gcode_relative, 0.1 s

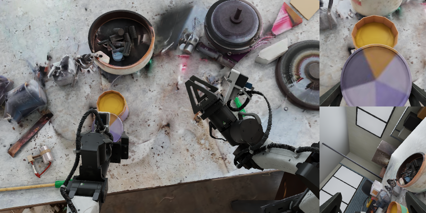R 402 -95 242, 89 39 22, 36 -33 -87, 94. L 372 162 96, 65 -25 -71, -37 -93 -1, 92. Camera 155 72 1041, 26 -8 -96, -31 -95 0

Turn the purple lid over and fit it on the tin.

T1 G91 G1 X0.0 Y0.0 Z0.0 A0.0 B0.0 C0.0 S93.7
T2 G91 G1 X7.2 Y-3.1 Z-1.2 A0.3 B0.3 C0.2 S59.5
